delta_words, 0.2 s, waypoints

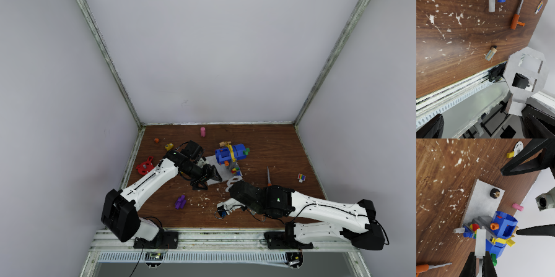R 93 690 287, -36 73 58, -49 -67 55, 9. L 8 712 325, 70 70 -17, 72 -68 14, 87. Camera 910, -1 77 64, 100 2 0

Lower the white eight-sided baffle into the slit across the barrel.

R right 8 up 11 away 36 tipnear 10 cw 17 tipleft 7 close 9 L left 7 down 16 away 47 tipaway 21 cw 4 tipleft 1 close 1
